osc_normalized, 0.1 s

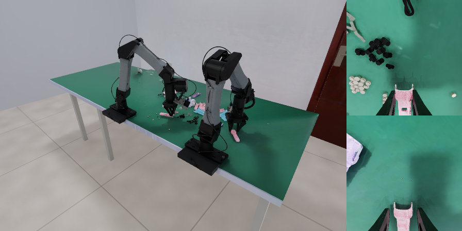R 237 -334 19, -2 1 -100, 69 -72 -2, 39. L 142 19 31, 1 -8 -100, -93 -36 2, 24. Camera -632 -665 618, 65 57 -50, 65 -76 -1

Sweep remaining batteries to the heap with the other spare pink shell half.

[0.000, 0.000, 0.000, 0.000, 0.000, 0.000, 0.18, -0.019, -0.017, 0.016, 0.002, 0.005, 0.109, 0.71]
